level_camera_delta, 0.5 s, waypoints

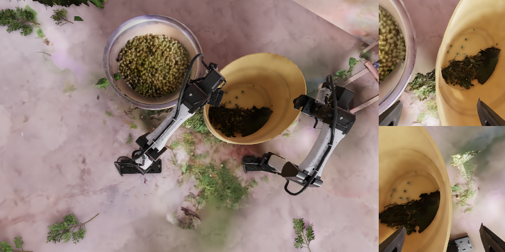R 593 987 249, 2 91 41, 93 13 -34, 91. L 174 979 293, 32 89 33, 91 -20 -35, 92. Camera 1283, 10 98 15, 99 -10 0

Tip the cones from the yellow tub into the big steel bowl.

R517488504506501496501 L512498500500501498500
